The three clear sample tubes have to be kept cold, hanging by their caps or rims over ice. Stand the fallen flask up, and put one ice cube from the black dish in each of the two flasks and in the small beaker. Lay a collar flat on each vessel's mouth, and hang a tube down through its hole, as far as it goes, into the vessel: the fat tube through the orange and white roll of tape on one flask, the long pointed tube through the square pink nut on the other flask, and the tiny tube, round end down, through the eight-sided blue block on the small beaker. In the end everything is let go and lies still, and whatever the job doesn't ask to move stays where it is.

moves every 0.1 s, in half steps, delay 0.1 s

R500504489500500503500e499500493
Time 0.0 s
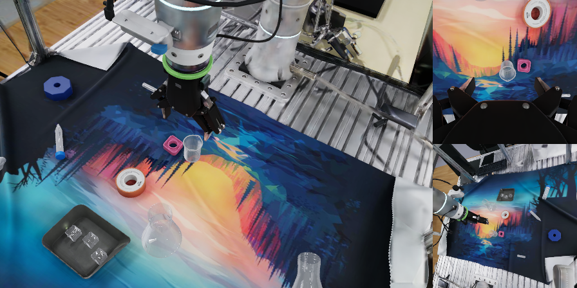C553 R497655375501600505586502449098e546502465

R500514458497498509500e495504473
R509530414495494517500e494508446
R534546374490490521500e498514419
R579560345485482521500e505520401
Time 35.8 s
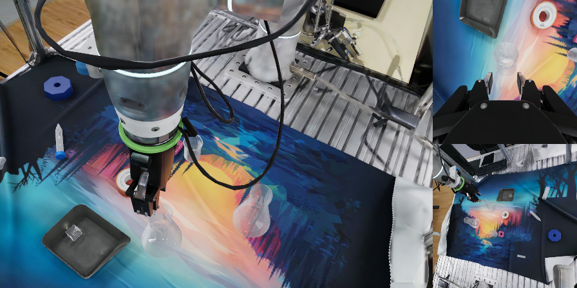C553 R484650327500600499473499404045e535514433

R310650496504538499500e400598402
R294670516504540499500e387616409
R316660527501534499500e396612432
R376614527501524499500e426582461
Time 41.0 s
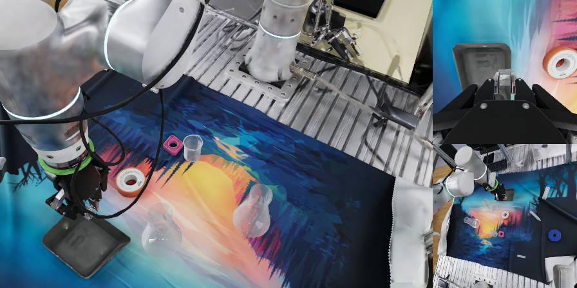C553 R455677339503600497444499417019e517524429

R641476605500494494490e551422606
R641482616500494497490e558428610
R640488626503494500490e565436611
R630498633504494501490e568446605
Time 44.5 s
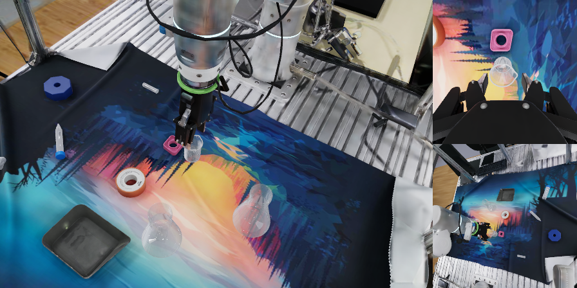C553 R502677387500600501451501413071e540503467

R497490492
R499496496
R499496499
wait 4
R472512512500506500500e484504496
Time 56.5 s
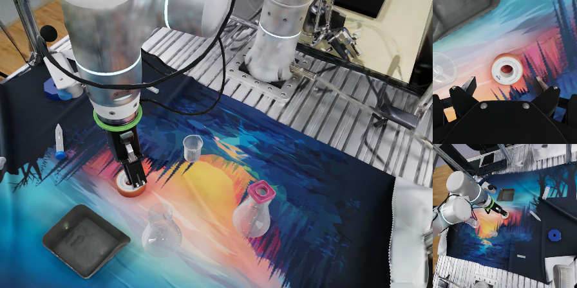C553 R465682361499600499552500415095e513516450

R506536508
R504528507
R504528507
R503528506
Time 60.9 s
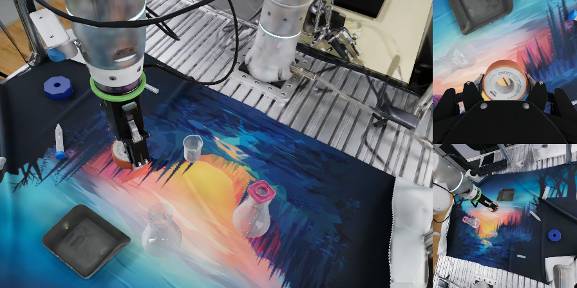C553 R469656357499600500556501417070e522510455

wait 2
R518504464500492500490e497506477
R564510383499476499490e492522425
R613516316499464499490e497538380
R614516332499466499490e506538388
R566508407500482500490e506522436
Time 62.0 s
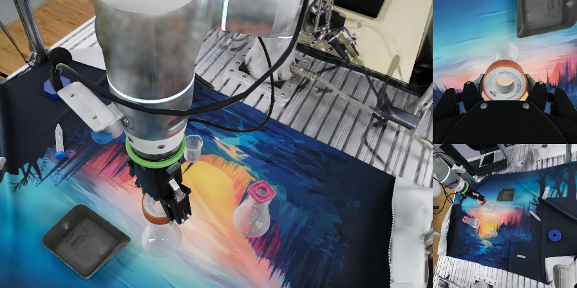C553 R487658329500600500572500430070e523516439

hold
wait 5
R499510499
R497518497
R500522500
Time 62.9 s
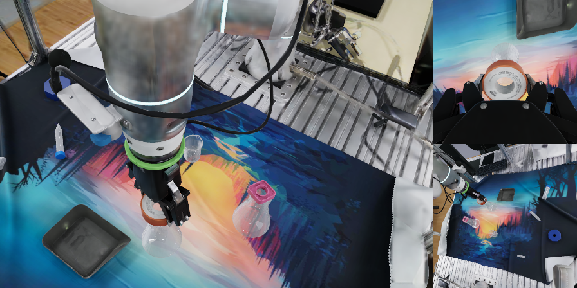C553 R486659328500600500571500430070e522516438

R501520504
R503514506
R501508504
R500506503500500500514
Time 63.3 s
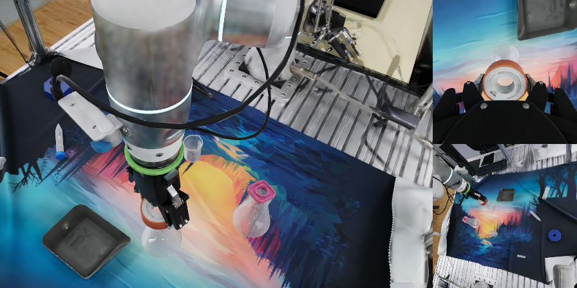C553 R486662328500600500571500430070e522517437

R501506501500500500512
R501504504500500500512
R501504504500500500510
R501490504500500500512
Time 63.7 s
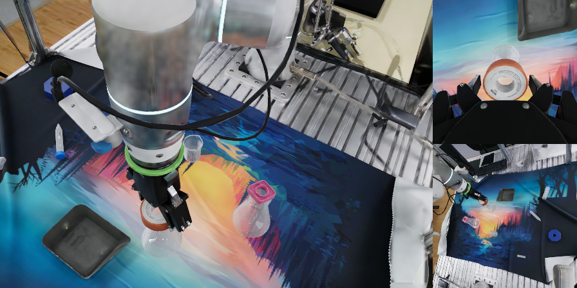C553 R487662328500600500571500430082e522517437

R501476504500500500513
R500466500500500500512
R499464496
R497464494
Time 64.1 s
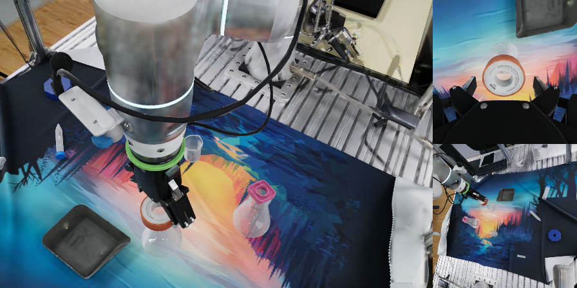C553 R487658329500600501571501430095e523516438

R499464496
R499464496
R499462496
R500474497
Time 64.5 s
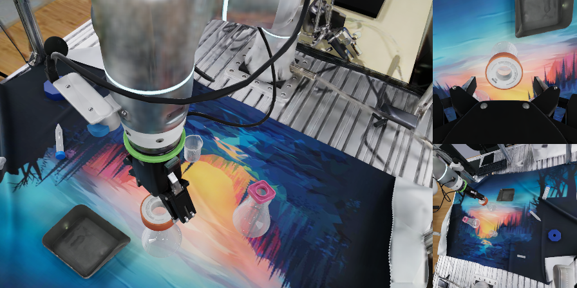C553 R487653329500600501571501430095e524515440

R499472496
R500470500
R499464496
R499462496
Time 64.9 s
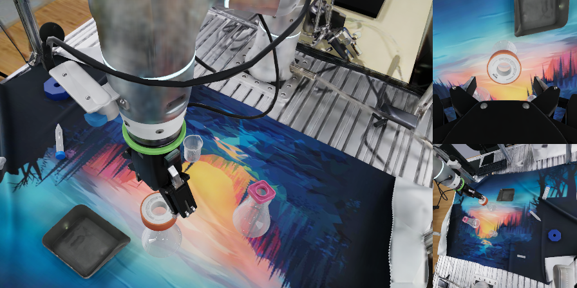C553 R487648329500600501571501430095e525514441

R499472496
R499484496
R500494500
hold
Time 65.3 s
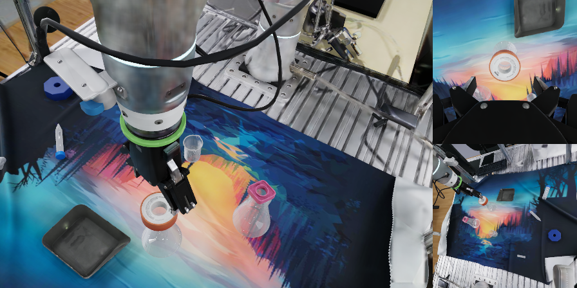C553 R487645328500600500571500430095e525513442

hold
hold
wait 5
R486510509501508499500e496502499
R448536533501528496500e489506494
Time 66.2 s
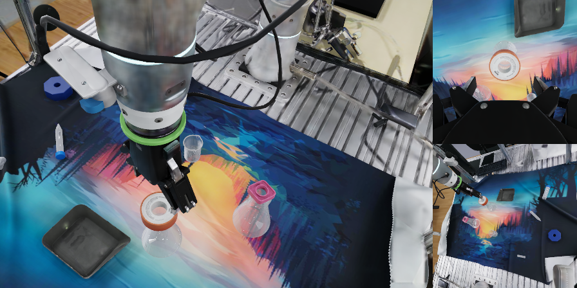C553 R487645329500600500570500429095e524513442

R392572570504558493500e479512490
R334608623508586491500e467520485
R295628672510606493500e457526483
R356586630508570497500e470518490
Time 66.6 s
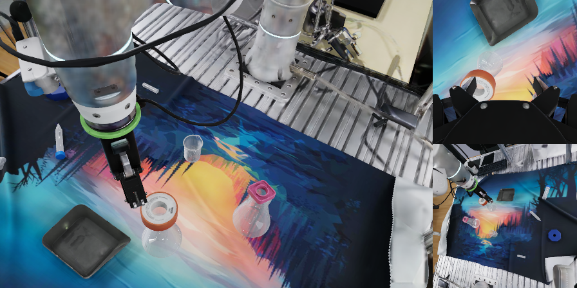C553 R463661345507600499523497403095e521516441

R349586660510576498500e467520490
R332594691507610499500e460524489
R364576670510578498500e467522490
R356574712511582503500e462522493
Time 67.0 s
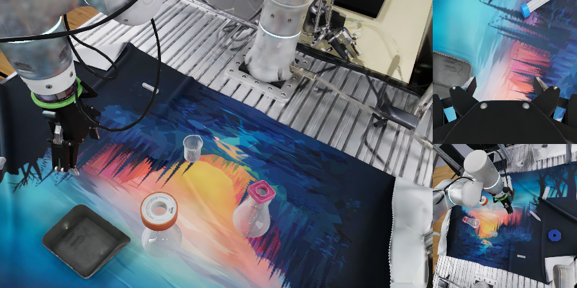C553 R435677377509600500467503406095e514519440

R357566723507608507500e462524496
R396550686509572503500e469520497
R406542705510568504500e466520500
R411532690506580508500e470518499
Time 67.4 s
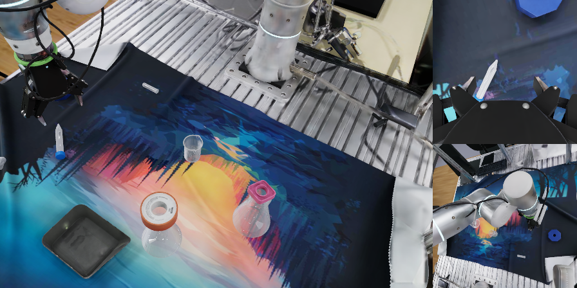C553 R415685407505600498421502439095e508523439

R420528707506576508500e469520500
R448518659506550506500e477514503
R478506574506520503500e490506499
R493502516
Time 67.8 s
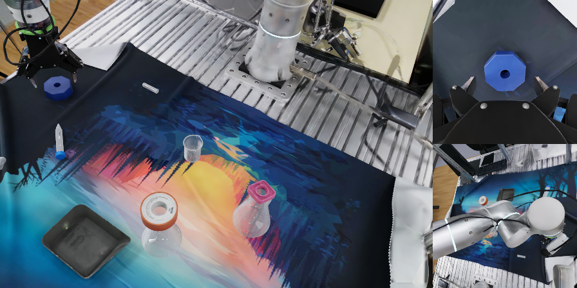C553 R404689437500600499404500472095e504525440

hold
hold
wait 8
R500510500
R500520500
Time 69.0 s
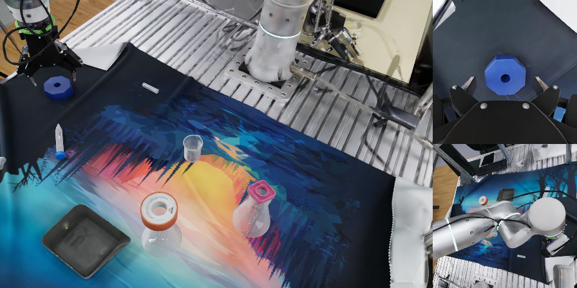C553 R403689436500600500404500472095e504526439

R504524501
R506524500
R504522501
R504520501
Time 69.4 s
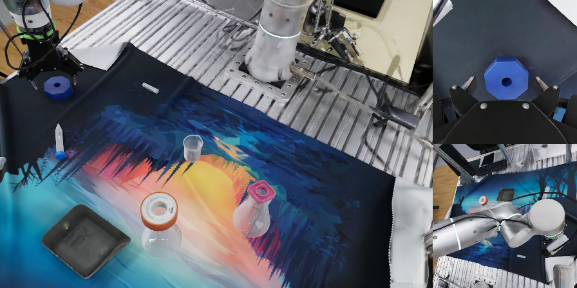C553 R404693436500600500404500472095e502528438

R504516501
R503512500
R501512501
R501506501499498499460
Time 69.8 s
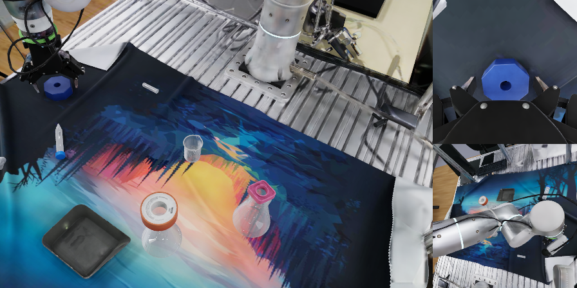C553 R404696436500600500404500472095e501529437

R501502501499498499460
R501500501500500500460
R503500500500500500460
R503500500500500500460
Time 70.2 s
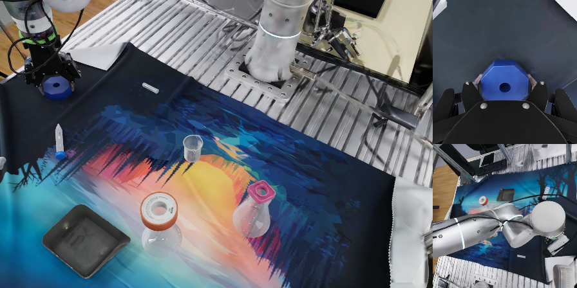C553 R404696436500600500404500471072e501529437

R503500500500500500460
R503488500500500500460
R503476500
R499466499
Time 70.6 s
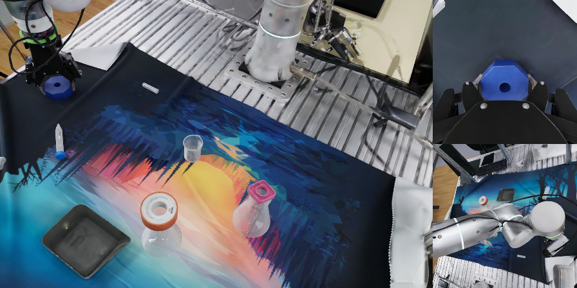C553 R405695436501600500404501471072e502528438

R496472499
R494486500
R499496501
hold
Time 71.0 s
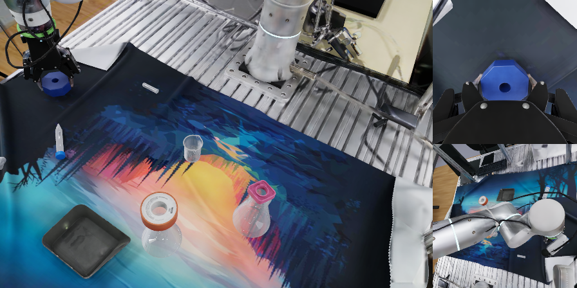C553 R404691436500600500404500471072e504526439

hold
R513496487499494499490e504494504
R548494449496476496490e520480514
R601486397491452492490e540460528
R657474349489430489490e561442543
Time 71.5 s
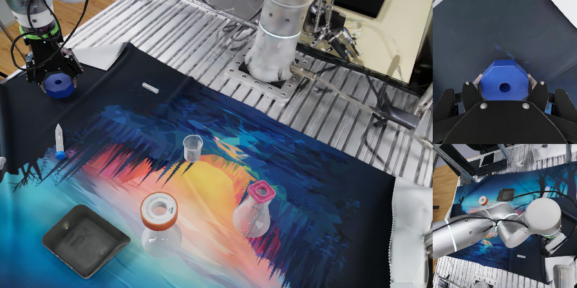C553 R412690429503600499410502456072e508522442

R702458323486412489490e580432559
R737444318486394492490e595428571
R754434341487386496490e604432582
R760428372490382502490e610438591
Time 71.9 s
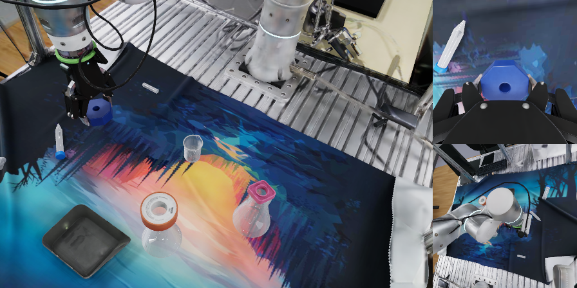C553 R451680398510599496460500408072e523511454

R747432411493384507490e610448594
R720442447496392513490e603460590
R681458478500408514490e587474580
R636472499502428513490e567484563
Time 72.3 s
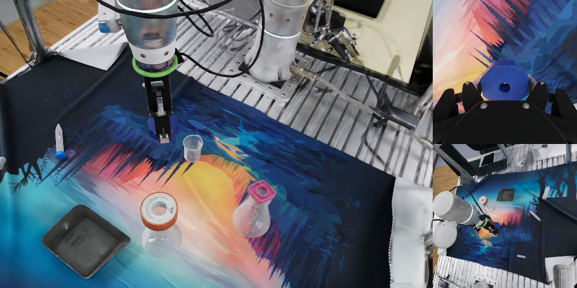C553 R491669386504600499533498406072e540503468

R582486505501456507490e541492541
R535494504501482504490e519496518
R510498501
hold
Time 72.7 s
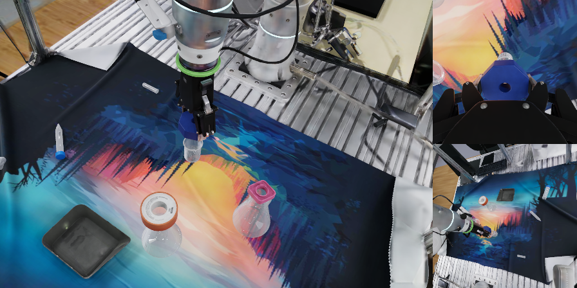C553 R501667386500600500551500414072e546501474

hold
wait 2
R500512500
R500524500
R501534504
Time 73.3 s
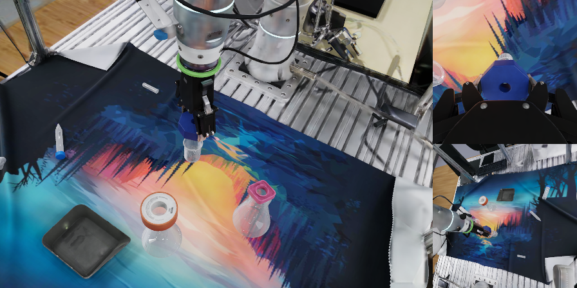C553 R501668385499600499551500414072e546502473

R503538506
R503526506
R503526506
R499528501
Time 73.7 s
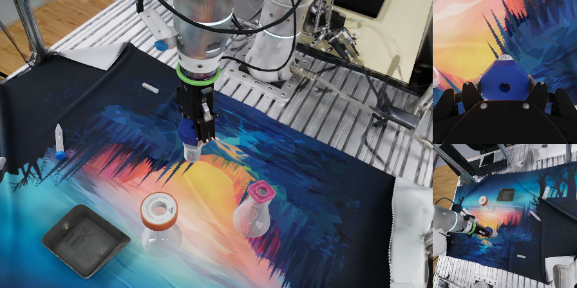C553 R501673386499600500551500414072e542502470

R500536503
R501536507
R501526507
R501518507
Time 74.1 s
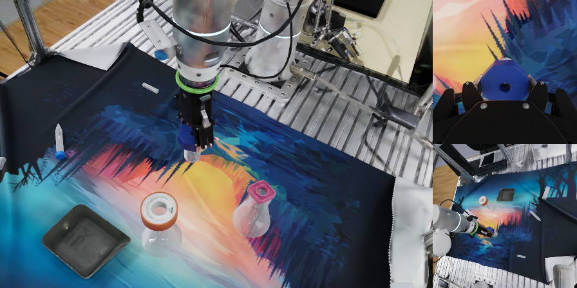C553 R501678386500600500551500414072e539503467

R501514501
R501512501
R501510501
R500506503500500500514
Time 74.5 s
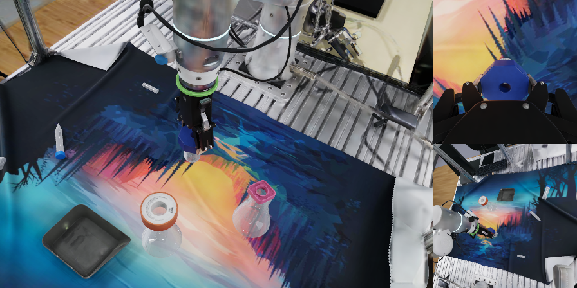C553 R501680386500600500551500414072e538504465

R499506501500500500512
R499504501500500500512
R500502500499500499508
R500490500
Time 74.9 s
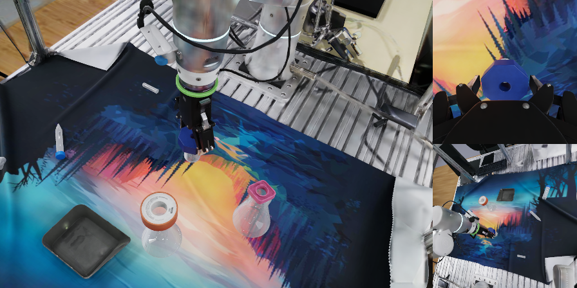C553 R501680386500600500551500414084e538503465

R499478501
R499468496
R496462490
R496462490
